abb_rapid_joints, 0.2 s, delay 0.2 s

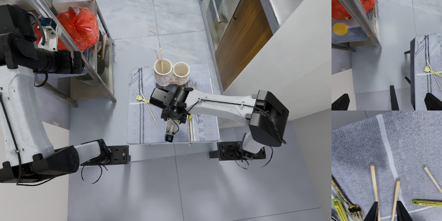R joints 64 105 73 -54 -1 -101, 148 2 61, 2 7 -100, 26 96 7, 25. L joints 12 77 97 -83 5 12, 281 353 310, 46 1 -89, -2 -100 -2, 95. Camera -43 43 804, 30 -2 -96, -4 -100 1
T_ROB_R: MoveAbsJ [63.9,105.0,72.9,-53.8,-0.6,-101.1], vmax, fine, tool0;
T_ROB_R: g_MoveTo 24.7;
T_ROB_L: MoveAbsJ [12.0,77.4,97.3,-82.8,5.3,11.9], vmax, fine, tool0;
T_ROB_L: g_MoveTo 94.6;

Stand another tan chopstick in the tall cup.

T_ROB_R: MoveAbsJ [64.0,107.1,70.6,-54.6,0.0,-102.2], vmax, fine, tool0;
T_ROB_R: g_MoveTo 25.7;
